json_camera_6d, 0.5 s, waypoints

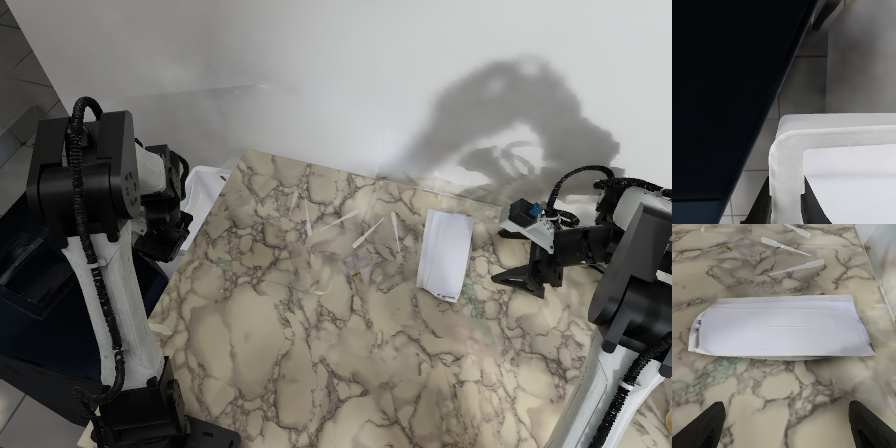R 277 52 853, -74 15 66, 30 -80 52, 86. L -326 56 988, -23 51 83, 30 -78 56, 16. Camera 759, 0 -59 -81
{"right": {"position": [0.277, 0.052, 0.853], "rotation": [-0.604, -0.582, -0.545, 0.301, -0.799, 0.521], "gripper": 0.086}, "left": {"position": [-0.326, 0.056, 0.988], "rotation": [-0.925, -0.377, -0.031, 0.297, -0.775, 0.557], "gripper": 0.016}}

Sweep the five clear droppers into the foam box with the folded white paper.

{"right": {"position": [0.265, 0.055, 0.850], "rotation": [-0.554, -0.618, -0.557, 0.286, -0.770, 0.570], "gripper": 0.085}, "left": {"position": [-0.324, 0.052, 0.985], "rotation": [-0.927, -0.374, -0.029, 0.299, -0.783, 0.546], "gripper": 0.002}}
